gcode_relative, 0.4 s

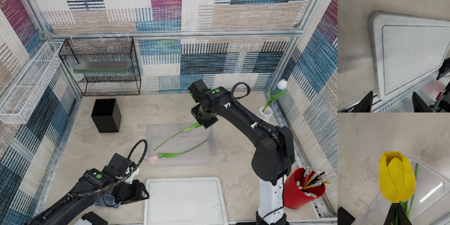R 412 -110 162, 35 0 -94, -79 -53 -30, 3. L 116 147 78, -2 -53 -85, 1 -85 53, 53. Camera -117 30 872, 63 0 -77, -2 -100 -2

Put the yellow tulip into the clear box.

T1 G91 G1 X-0.1 Y-0.4 Z0.0 A0.0 B0.3 C0.0 S0.0
T2 G91 G1 X0.0 Y0.0 Z0.0 A0.0 B0.0 C0.0 S53.5
